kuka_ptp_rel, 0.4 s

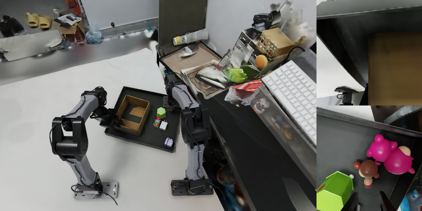R joints 11 119 94 -58 3 13, 418 -157 60, 12 -2 -99, -6 -100 1, 32. L joints -3 109 78 -67 29 -69, 309 138 75, -15 -46 -87, 93 -37 3, 3. Camera -85 -50 945, 51 -3 -86, -3 -100 2

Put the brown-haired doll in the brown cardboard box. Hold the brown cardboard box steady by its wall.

R: PTP_REL {A1 0.08, A2 0.11, A3 0.02, A4 -0.10, A5 0.01, A6 0.10}
R: GRIP(33.0)
L: GRIP(0.0)
